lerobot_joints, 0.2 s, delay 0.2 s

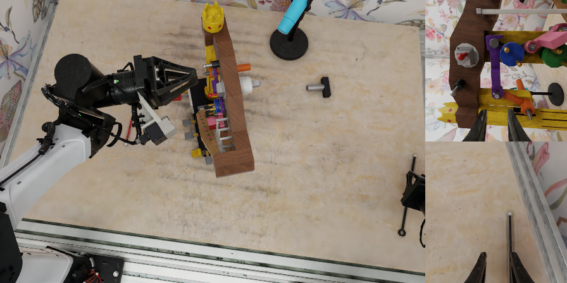R joints -38 85 34 4 -22 -20, 316 -473 57, 72 -10 -69, -16 -99 -3, 27. L joints -10 99 58 47 63 84, 400 76 279, 28 -96 4, 1 -4 -100, 23. Camera 159 1 764, 25 4 -97, 13 -99 -1
{"right_j1.pos": -38.3, "right_j2.pos": 85.4, "right_j3.pos": 34.0, "right_j4.pos": 3.5, "right_j5.pos": -21.6, "right_j6.pos": -19.7, "right_grip.pos": 29, "left_j1.pos": -10.2, "left_j2.pos": 99.0, "left_j3.pos": 57.8, "left_j4.pos": 47.1, "left_j5.pos": 62.9, "left_j6.pos": 84.3, "left_grip.pos": 25}

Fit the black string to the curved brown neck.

{"right_j1.pos": -40.1, "right_j2.pos": 88.6, "right_j3.pos": 35.5, "right_j4.pos": 4.7, "right_j5.pos": -21.4, "right_j6.pos": -21.6, "right_grip.pos": 28, "left_j1.pos": -10.2, "left_j2.pos": 99.0, "left_j3.pos": 57.8, "left_j4.pos": 47.1, "left_j5.pos": 62.9, "left_j6.pos": 84.3, "left_grip.pos": 25}
